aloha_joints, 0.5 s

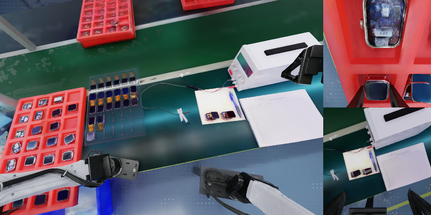R joints -13 77 100 -85 -5 -11, 272 -277 297, 47 -1 -88, -1 -100 1, 92. L joints 118 115 82 -59 1 10, -171 552 22, 2 -2 -100, 95 31 1, 36. Camera 57 3 547, 37 12 -92, 15 -99 -7
[2.066, 2.005, 1.438, -1.032, 0.017, 0.182, 0.39, -0.228, 1.350, 1.741, -1.492, -0.091, -0.193, 1.00]

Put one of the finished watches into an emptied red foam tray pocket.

[2.067, 2.007, 1.432, -1.025, 0.017, 0.182, 0.53, -0.228, 1.350, 1.741, -1.492, -0.091, -0.193, 1.00]
